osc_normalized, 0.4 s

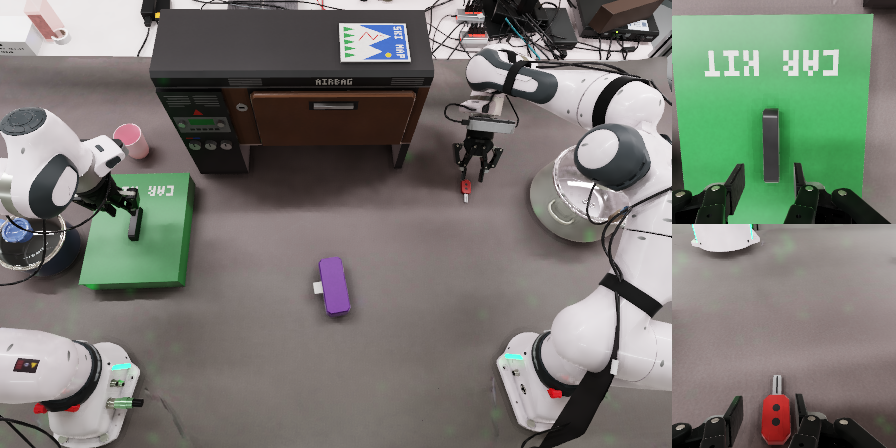R 506 -440 46, -78 10 -62, 12 99 1, 48. L 359 476 153, -1 -1 -100, 2 -100 1, 45. Camera -57 0 1049, 39 -4 -92, -3 -100 3

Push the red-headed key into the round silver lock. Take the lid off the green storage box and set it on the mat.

[-0.030, 0.004, -0.066, 0.007, 0.052, 0.006, -0.09, 0.004, 0.001, -0.162, 0.000, 0.000, 0.000, -0.02]
